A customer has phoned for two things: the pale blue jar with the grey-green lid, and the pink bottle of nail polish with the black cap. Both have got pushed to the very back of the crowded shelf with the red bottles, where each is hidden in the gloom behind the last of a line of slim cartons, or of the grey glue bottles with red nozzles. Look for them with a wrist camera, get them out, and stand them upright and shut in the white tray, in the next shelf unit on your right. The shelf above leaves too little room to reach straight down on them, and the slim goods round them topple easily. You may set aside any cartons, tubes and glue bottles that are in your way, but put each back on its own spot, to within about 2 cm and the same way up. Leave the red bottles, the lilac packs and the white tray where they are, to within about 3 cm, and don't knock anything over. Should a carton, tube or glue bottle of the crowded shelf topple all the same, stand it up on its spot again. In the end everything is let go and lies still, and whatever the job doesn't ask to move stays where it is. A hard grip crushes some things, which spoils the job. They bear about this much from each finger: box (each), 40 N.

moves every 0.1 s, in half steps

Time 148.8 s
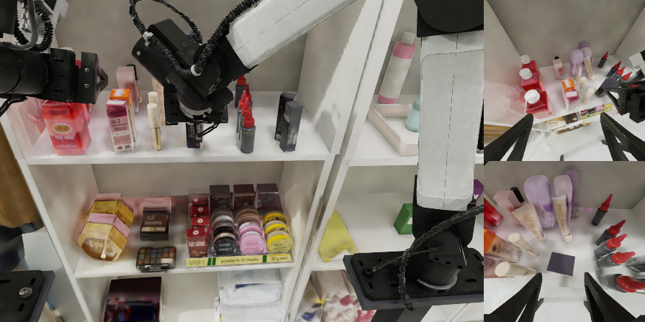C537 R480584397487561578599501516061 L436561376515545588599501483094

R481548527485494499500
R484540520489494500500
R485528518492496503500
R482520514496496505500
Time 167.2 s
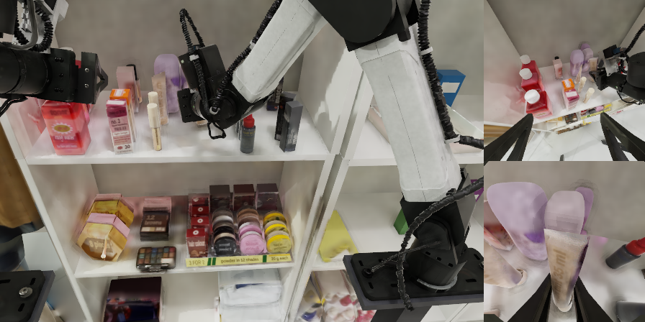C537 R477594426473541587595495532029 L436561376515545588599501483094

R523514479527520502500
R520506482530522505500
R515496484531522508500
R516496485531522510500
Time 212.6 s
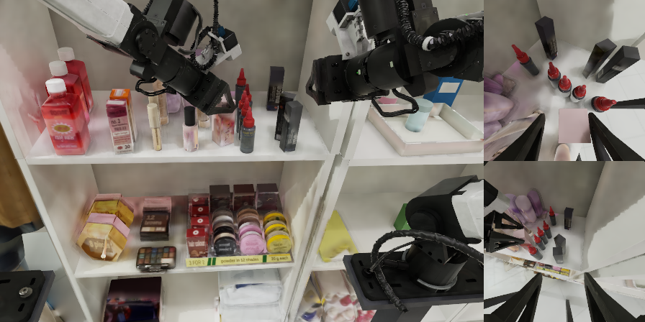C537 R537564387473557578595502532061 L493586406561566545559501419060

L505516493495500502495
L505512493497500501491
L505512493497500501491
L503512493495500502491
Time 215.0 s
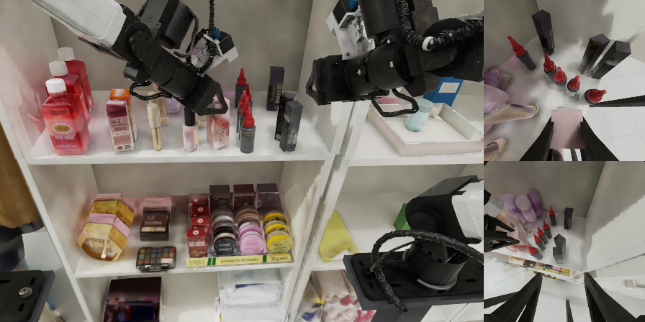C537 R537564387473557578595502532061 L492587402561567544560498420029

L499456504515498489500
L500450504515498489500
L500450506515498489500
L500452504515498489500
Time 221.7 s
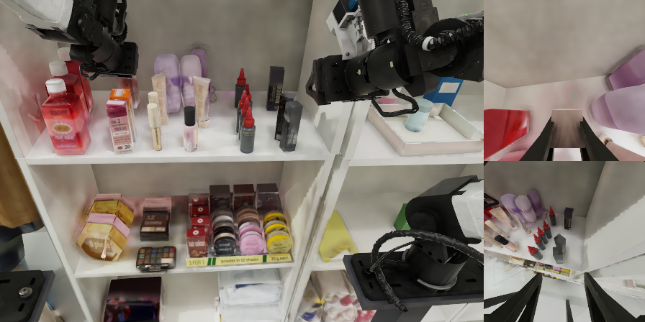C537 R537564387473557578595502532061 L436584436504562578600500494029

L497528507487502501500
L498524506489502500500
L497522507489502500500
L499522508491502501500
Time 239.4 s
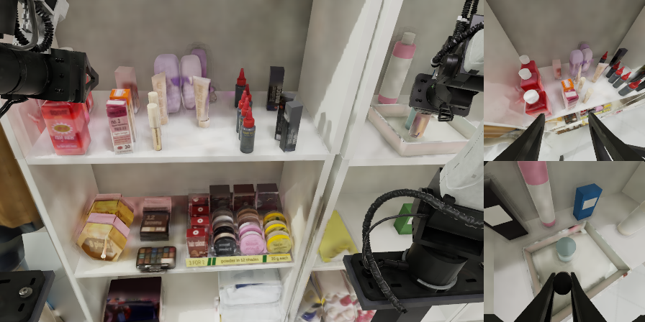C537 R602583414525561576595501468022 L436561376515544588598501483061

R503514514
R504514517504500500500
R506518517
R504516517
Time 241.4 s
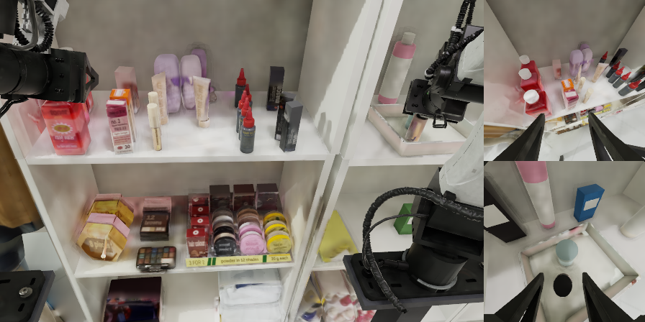C537 R603587417525558578595501468056 L436561376515544588598501483061

R498508495
R498508495
R498506495
R500506496
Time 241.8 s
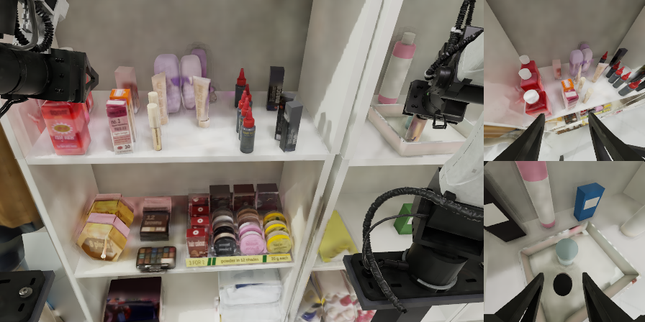C537 R603587417525558577595501468056 L436561376515544588598501483061

R499504497
hold
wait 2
R492492471495502502500
R484484447492502503500
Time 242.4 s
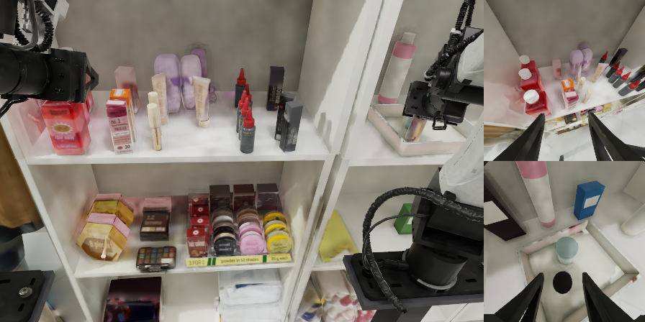C537 R603587416525559577595501468056 L436561376515544588598501483061

R486482447492502503500
R485466449488506504500
R486466447480508507500
R482474446475510510500
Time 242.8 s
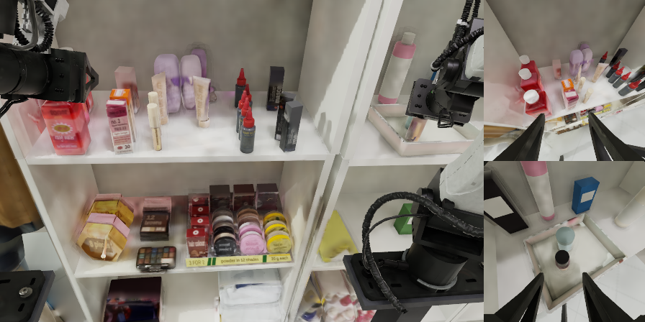C537 R600583408526563573594501466056 L436561376515544588598501483061

R484468458477510510500
R487476467479508509500
R486486469479508509500
R487486472480508507500
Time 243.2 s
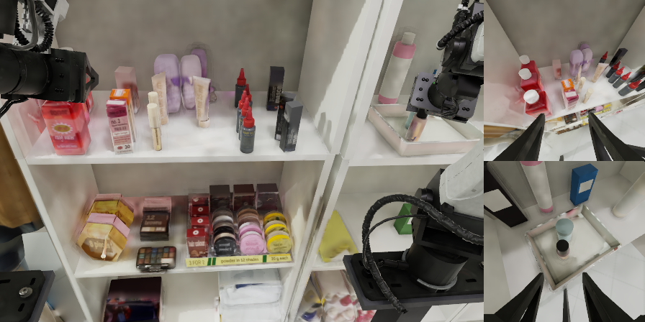C537 R598582403525571566593502462056 L436561376515544588598501483061

R490480481485506505500
R493478484490504505500
R494484483492504505500
R492486482492504505500
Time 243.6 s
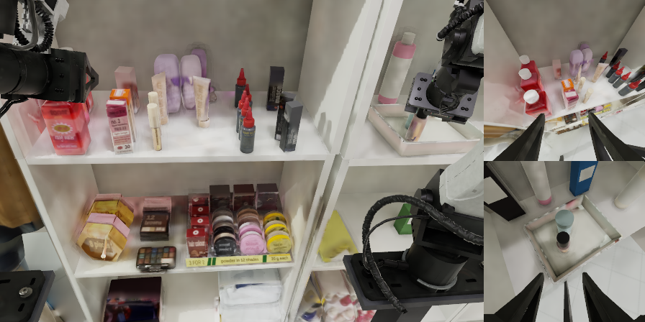C537 R596583401524576560592502461056 L436561376515544588598501483061

R492482488495502502500
R494476493
R499472497
R500470500
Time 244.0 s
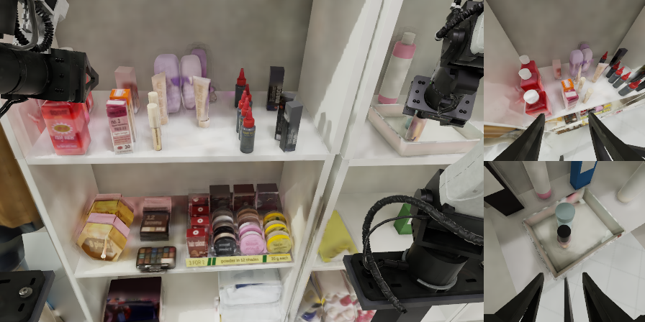C537 R595584400524578558592502460056 L436561376515544588598501483061

R502470501
R502470501
R502474501
R500486500
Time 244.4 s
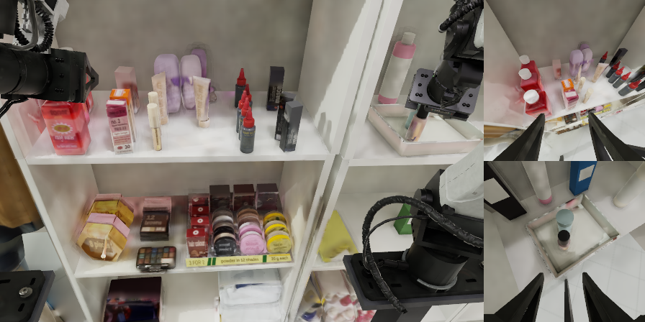C537 R596580400524576560592502460056 L436561376515544588598501483061

hold
hold
hold
hold
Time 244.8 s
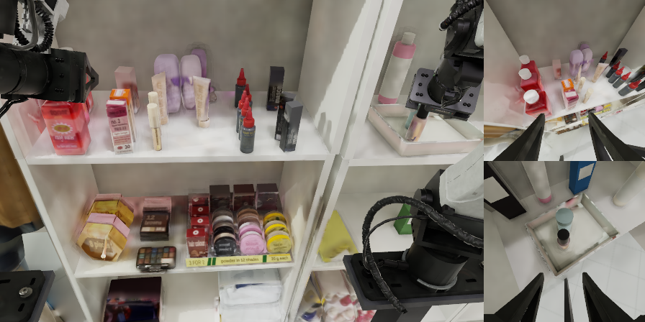C537 R596580400524577559592502460056 L436561376515544588598501483061

hold
hold
hold
hold
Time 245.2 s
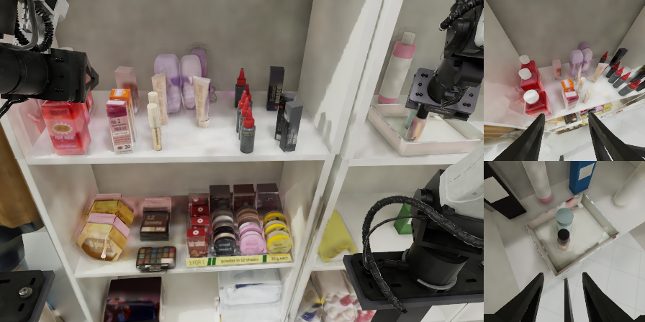C537 R596580400524577559592502460056 L436561376515544588598501483061

hold
hold
hold
hold
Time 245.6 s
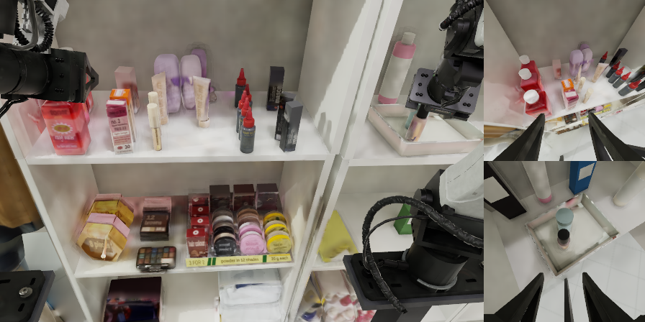C537 R596580400524577559592502460056 L436561376515544588598501483061

hold
hold
hold
hold
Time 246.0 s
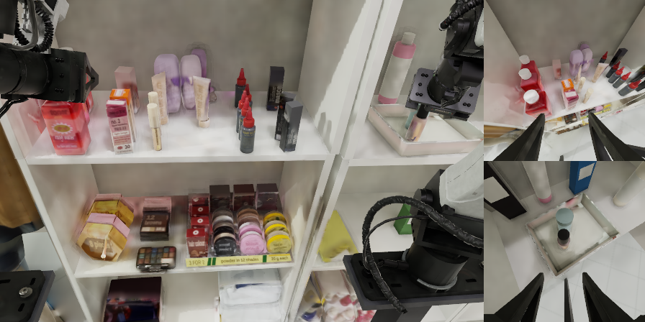C537 R596580400524577559592502460056 L436561376515544588598501483061

done
